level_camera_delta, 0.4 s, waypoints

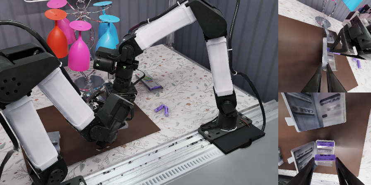R -78 566 792, -20 98 7, 92 16 36, 50. L -111 560 718, -14 44 89, 86 -40 33, 9. Camera 621, 0 54 84, 100 0 0

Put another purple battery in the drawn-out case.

R492520504500498501494 L500500500500501501495
